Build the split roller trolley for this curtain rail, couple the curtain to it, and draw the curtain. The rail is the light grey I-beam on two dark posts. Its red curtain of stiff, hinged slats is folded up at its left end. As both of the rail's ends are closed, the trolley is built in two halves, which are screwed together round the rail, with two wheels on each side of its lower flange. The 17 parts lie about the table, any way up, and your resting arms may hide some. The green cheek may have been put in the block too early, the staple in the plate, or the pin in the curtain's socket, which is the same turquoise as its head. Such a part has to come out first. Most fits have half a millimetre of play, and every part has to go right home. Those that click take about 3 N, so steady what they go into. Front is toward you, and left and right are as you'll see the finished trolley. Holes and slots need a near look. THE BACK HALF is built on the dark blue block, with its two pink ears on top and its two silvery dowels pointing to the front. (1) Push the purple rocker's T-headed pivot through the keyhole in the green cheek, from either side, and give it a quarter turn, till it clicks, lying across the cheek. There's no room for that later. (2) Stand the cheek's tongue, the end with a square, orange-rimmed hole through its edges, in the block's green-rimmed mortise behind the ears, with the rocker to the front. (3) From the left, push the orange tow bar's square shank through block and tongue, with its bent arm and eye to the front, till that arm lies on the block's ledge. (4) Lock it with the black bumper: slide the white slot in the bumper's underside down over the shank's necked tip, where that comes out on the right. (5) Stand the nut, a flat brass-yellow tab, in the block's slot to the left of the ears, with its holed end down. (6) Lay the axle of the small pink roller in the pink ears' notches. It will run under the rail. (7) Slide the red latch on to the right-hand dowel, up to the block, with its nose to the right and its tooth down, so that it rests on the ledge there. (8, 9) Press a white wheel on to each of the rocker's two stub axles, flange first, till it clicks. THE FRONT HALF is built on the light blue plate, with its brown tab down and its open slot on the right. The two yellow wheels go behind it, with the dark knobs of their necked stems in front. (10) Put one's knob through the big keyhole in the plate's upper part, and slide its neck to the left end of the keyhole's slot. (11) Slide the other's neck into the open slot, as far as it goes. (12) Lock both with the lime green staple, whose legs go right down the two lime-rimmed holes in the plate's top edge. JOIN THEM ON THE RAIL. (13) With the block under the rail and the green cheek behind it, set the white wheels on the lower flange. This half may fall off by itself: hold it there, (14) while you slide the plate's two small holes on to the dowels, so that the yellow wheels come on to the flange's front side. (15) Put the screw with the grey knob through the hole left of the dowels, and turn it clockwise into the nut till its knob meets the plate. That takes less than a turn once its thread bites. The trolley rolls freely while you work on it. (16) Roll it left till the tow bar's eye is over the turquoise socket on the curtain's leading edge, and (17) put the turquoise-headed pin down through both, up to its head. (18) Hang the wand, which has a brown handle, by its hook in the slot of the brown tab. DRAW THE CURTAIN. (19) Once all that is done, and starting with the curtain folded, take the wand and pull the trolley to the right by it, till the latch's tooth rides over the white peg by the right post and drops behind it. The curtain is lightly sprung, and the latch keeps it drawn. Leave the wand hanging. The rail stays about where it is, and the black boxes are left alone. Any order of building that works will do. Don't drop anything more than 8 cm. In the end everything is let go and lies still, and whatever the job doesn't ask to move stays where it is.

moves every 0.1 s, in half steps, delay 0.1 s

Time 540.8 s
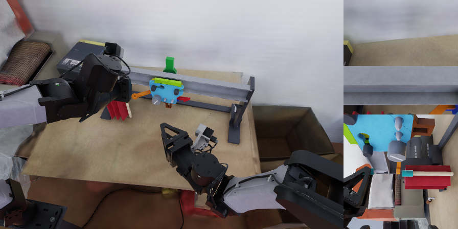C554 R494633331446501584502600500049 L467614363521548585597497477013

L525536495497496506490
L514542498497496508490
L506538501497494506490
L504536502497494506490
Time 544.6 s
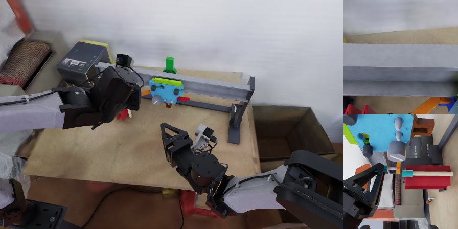C554 R494633331446501584502600500049 L470623363518551584598500480013

L498502500
L494500501
L485500504
L477498507
L471494508
L462486511
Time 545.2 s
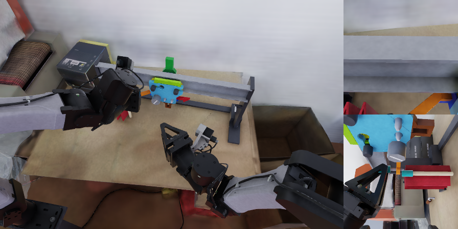C554 R494633331446501584502600500049 L468627363517553583598500480013

L465476510
L467466508506502497490
L475462507508502497490
L477464507508502497490
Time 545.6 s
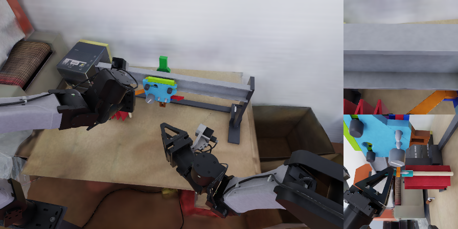C554 R494633331446501584502600500049 L464627364516553583598501480013

L479466507506502497490
L479466507507500495490
L481466506507500495490
L481466506506500497490
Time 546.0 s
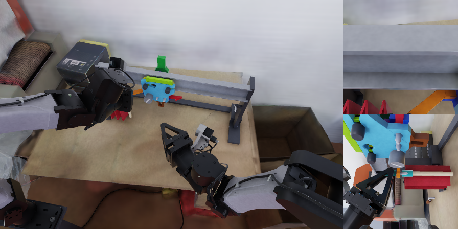C554 R494633331446501584502600500049 L463627364517553583598500479013

L481466506506500497490
L481466506506498499490
L481466506506498499490
L481466506506498499490
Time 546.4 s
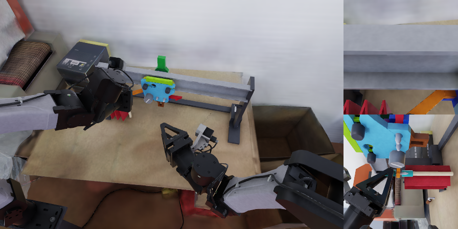C554 R494633331446501584502600500049 L463627364518553583598500479013

L483470506506498499490
L483480506506496501490
L487492506
L496504501
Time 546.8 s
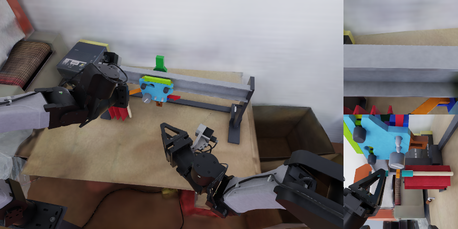C554 R494633331446501584502600500049 L461622365518550585598499480013

L500506498
L502506498
L502506498
L502506498
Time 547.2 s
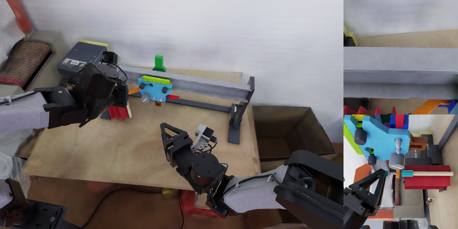C554 R494633331446501584502600500049 L461622365518550585598499480013

L502506498
L502506498
L502504500
L502506500
